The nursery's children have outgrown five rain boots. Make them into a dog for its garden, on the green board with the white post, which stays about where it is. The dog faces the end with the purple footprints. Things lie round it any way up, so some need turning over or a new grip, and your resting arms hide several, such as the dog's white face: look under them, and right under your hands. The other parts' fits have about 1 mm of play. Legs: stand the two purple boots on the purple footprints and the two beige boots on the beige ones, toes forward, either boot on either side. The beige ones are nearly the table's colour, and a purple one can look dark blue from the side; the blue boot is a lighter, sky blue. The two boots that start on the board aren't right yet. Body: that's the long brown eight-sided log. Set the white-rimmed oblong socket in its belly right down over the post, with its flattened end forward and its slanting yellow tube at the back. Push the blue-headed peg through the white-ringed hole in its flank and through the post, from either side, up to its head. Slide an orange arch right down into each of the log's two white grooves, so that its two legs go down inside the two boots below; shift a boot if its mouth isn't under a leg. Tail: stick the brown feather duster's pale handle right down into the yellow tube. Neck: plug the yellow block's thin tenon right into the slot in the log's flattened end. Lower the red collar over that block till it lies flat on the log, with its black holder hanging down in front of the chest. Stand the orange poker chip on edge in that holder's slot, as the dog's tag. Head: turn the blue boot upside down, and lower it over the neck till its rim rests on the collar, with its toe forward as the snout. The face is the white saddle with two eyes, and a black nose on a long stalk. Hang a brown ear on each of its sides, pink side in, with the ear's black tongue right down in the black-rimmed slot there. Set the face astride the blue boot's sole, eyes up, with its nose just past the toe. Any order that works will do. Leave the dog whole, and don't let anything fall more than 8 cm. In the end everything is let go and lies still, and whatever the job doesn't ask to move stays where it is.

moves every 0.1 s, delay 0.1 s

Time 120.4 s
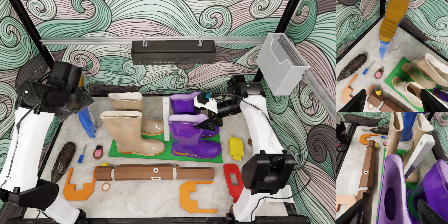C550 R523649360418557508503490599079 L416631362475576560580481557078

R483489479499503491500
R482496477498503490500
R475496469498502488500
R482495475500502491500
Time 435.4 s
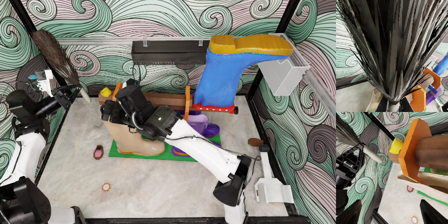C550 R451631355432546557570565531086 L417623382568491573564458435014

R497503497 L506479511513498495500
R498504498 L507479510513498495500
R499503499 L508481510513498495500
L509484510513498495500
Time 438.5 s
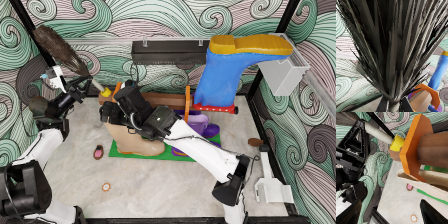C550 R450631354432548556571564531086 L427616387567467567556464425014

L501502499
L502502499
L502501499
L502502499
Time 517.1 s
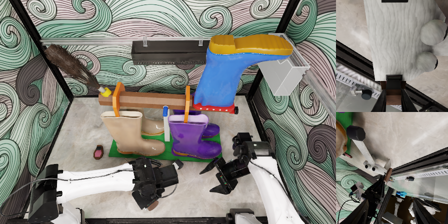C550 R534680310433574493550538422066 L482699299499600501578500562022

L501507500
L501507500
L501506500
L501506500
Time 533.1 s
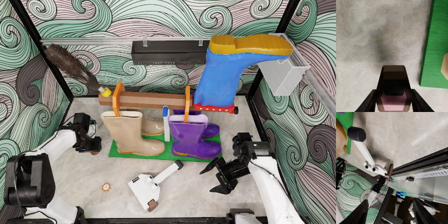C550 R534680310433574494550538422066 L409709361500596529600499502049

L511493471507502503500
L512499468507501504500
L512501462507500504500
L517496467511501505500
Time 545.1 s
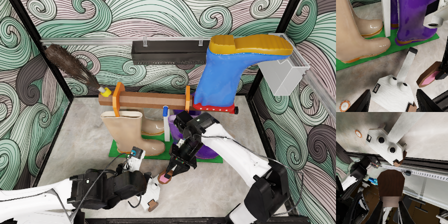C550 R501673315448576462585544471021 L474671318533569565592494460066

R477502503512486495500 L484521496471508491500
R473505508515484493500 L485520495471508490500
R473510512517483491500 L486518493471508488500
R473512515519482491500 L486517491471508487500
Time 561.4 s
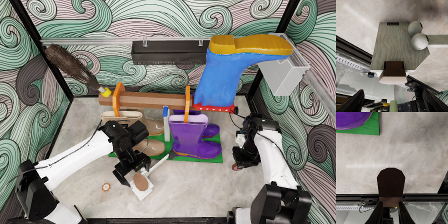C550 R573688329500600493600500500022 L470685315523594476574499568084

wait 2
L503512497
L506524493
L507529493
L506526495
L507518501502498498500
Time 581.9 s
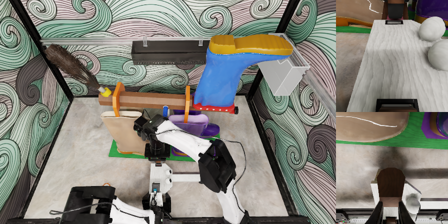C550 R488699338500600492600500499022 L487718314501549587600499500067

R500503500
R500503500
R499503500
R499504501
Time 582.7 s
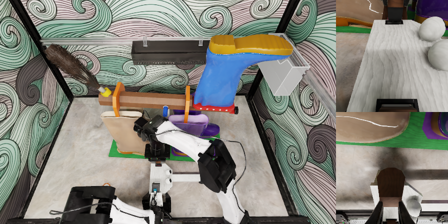C550 R488700338500600492600500499022 L487718314501549587600499500067

R500505500
R500505500
R499504500
R500502501
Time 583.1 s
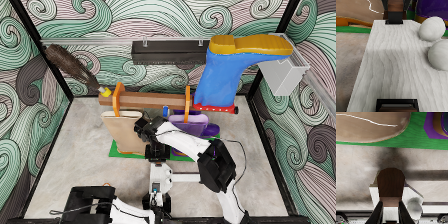C550 R488701338499600492600501499022 L487718314501549587600499500067

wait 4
R499504501
R499506501
R500508501
R502509499
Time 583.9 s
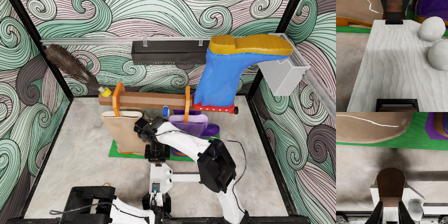C550 R488702338499600492600501499022 L487718314501549587600499500067

R502510501
R501509502
R501508501
R500509500
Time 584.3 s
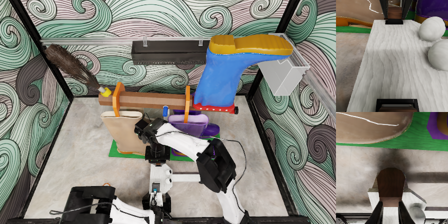C550 R488704338499600492600501499022 L487718314501549587600499500067

R500507500
R500505501
R501504501
R501504501
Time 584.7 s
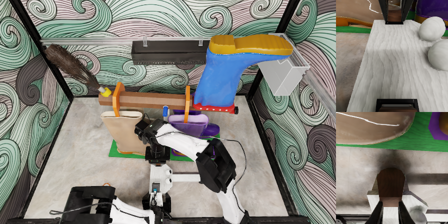C550 R488705338499600492600501499022 L487718314501549587600499500067

R501504500
R501504500
R501504500
R501503500
R501503500
R501503500
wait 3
R501501500500500499514
R501501500500500499512
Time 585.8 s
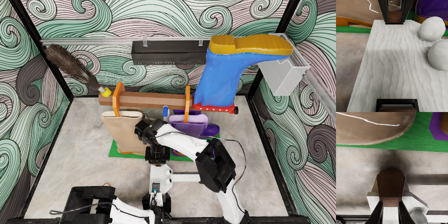C550 R488705338499600492600501499023 L487718314501549587600499500067

R501501500500500499507
hold
hold
hold
R501487501 L500500500500500500515
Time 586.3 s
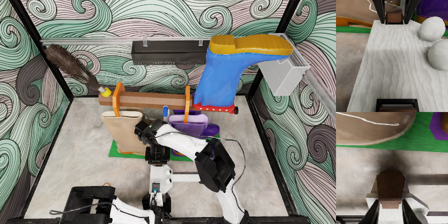C550 R488706338499600492600501499033 L487718314501549587600499500067

R501478502 L500500500500500500515
R501471503 L500500500500500500513
R499475502 L507493502502500496500
R501478500 L511490502503500494500
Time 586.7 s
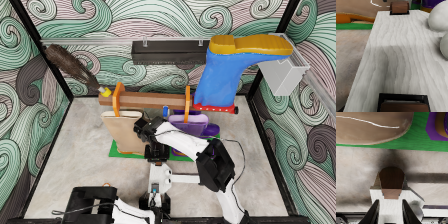C550 R488701339499600493600501499033 L485720313498551586600504500080

R503481499 L511490502502500494500
R502480500 L510491502502500494500
R501482500 L510491502502501494500
R502484500 L509491502502500494500
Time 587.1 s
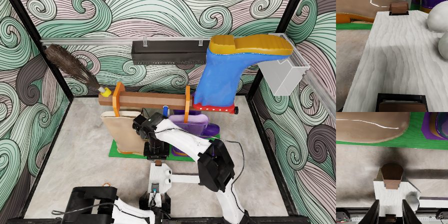C550 R488697339500600492600500499033 L485720313498551586600504500080

R502486501 L507492502502500495500
R501485501 L505493502502500497500
R501485502 L503496501
R501487501 L501498501
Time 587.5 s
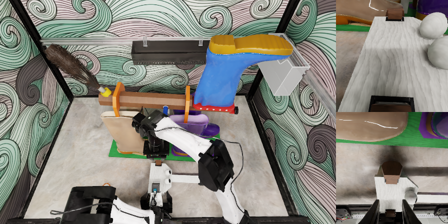C550 R488694339500600492600500499033 L487718314500550587600500500080

R502491501
R502493501
R501494502
R501494502
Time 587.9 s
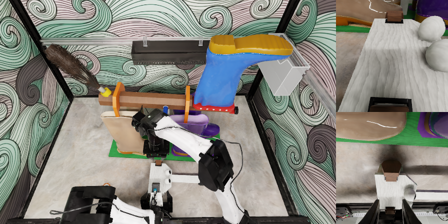C550 R488693339501600492600499499033 L487718314501549587600499500080

R500494502
R500494502
R500496502
R500498501
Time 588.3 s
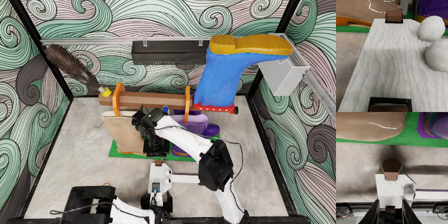C550 R488691339500600492600500499033 L487718314501549587600499500080

hold
hold
hold
L499495491
L499490483
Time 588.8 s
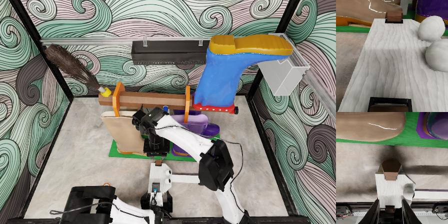C550 R488691339500600492600500499033 L487718314501549587600499500080

L499486475
L496484471
L493485471
L489486472499498502500
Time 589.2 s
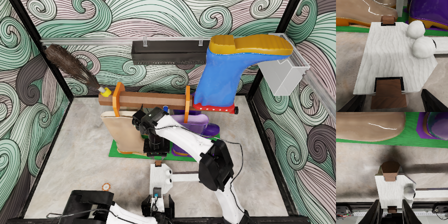C550 R488691339500600492600500499033 L490713307503549587600497498080

R496493487501502501500 L492485477496502507500
R492486475502505501500 L495484481493505511500
R493486476502505501500 L495488488493504510500
R498477468503507502500 L498486490492506512500
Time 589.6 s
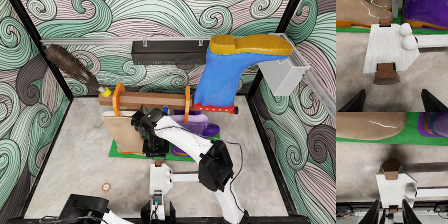C550 R487691337500600492600500498033 L491707300506551586600498495080

R505470466505511502500 L500488490491509514500
R509466464505514502500 L502487489490511515500
R517462469506516503500 L504487491490513516494
R526463476506518502500 L505489494489514517494
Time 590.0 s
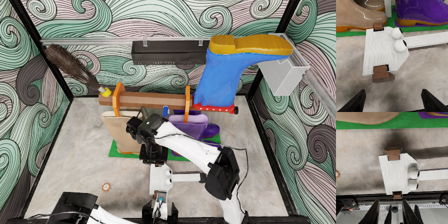C550 R486683328497600496600503491033 L493701298509557582599504487079

R531468483505519501500 L505492497490513516500
R535470490505519501500 L506495500489513516500
R539473496505519501500 L507496500489514515500
R541476500505519501500 L508497501489514514500
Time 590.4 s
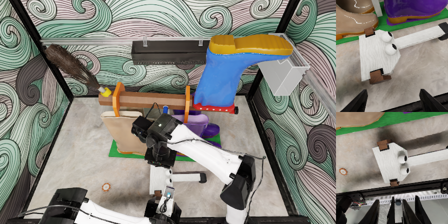C550 R493673323493600502597507476033 L496697299510565576596515474075

R544477506505519502500 L510498501489515513495
R545478508505518502500 L512498502489515512495
R544480508504517503500 L513499501488515511500
R544483509504517503500 L514499502488516510500
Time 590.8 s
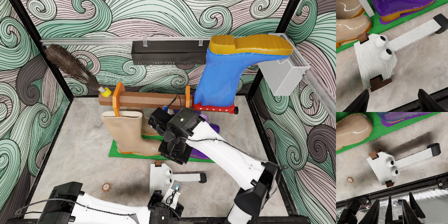C550 R505665326490599508591512460033 L498695302510572569589524462071

R545486510504517503500 L514499502488517509500
R544488510503516502500 L514499502488517508500
R543490511503515503500 L514499502488517507495
R542492512503515503500 L515498501488517507495
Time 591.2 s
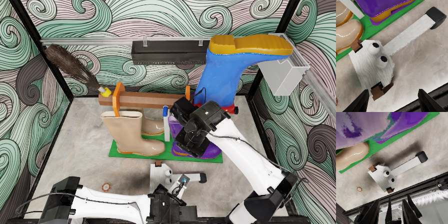C550 R518660332488598514581518444033 L501694305510579561581529448070

R541494512503513504500 L514498501488517507500
R539495513504512505500 L514499501488517507500
R537496514504511506500 L512503502488517508500
R533496514505511506500 L510506502488517509500
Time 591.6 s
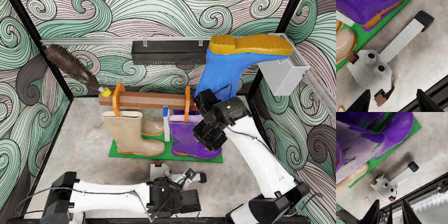C550 R533658338489598518569521430033 L504691308514584552571528435067

R532496517507510507500 L510509503487519511494
R531497518508509507500 L510511504486521512494
R521497514507506506500 L509513500488517510500
R507496509506501505500 L508513500487519510500
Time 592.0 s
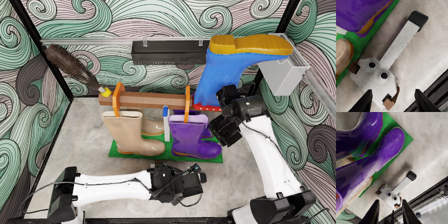C550 R546658343488597522556525421033 L506689313514590542558527423061

R497496504505498503500 L508513501485521511500
R495497501504497503500 L509513505484523511495
R495497501504498502500 L507513507483524512495
R496497501504499502500 L505515504483526512495
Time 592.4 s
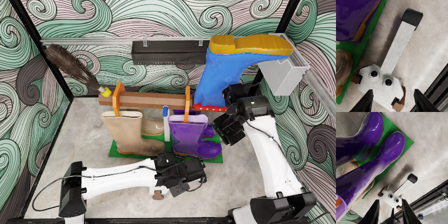C550 R548658345487596524555527421033 L508689317512594531542523412058

R496497501504499502500 L504515502482526512500
R497497500503499502500 L502515497485520509500
R498498500 L501515496486518508500
L500514494487516507500
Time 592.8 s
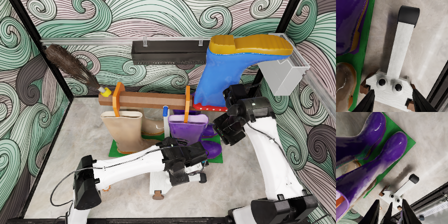C550 R547657345485595526555530422033 L509690322508598519522517404055

L502513497487516506500
L502514497488512505500
L501514497488512505495
L501514496488512505495
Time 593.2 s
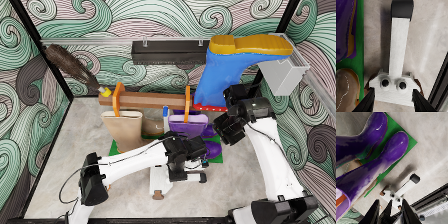C550 R547657345485595527555531422033 L508691324505599512508511401054

L501514497488513505500
L501514495490509504500
L501513492491506503500
L502512490492503502500
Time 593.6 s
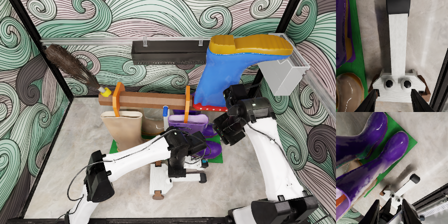C550 R547657345485595527555531422033 L508692326502600507498507400050

L504512491493502501500
L505512492493501500500
L505512492494501500500
L505510494495500500500
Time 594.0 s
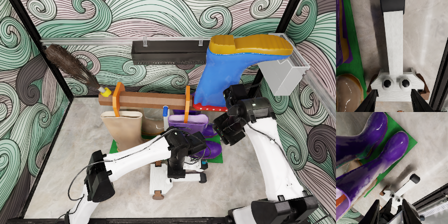C550 R547657345485595527555531422033 L507692325501600504496504400050

L503507496496500500500
L503503497
hold
L501498500
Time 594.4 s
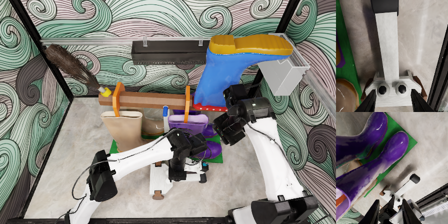C550 R547657345485595527555531422033 L508695323501600499496499400050

hold
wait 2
L500513502501497500500
L501526503501494500500
L501534503501494501500
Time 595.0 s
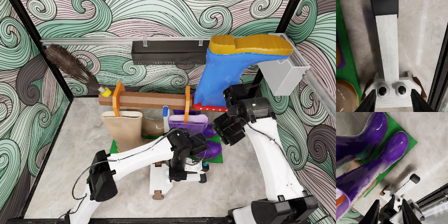C550 R547657345485595527555531422033 L508696323501600499496499400050

L503530504501494499500
L505524506502495498500
L504523505502496498500
L503518504502497499500
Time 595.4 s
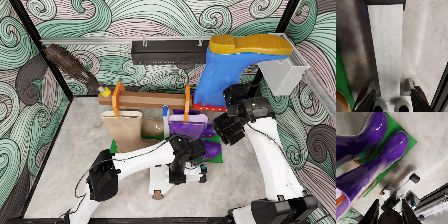C550 R547657345485595527555531422033 L508705323500600498500498400050

L501513504
L501510503501498499494
L499510502501498500494
L498509502501498501491
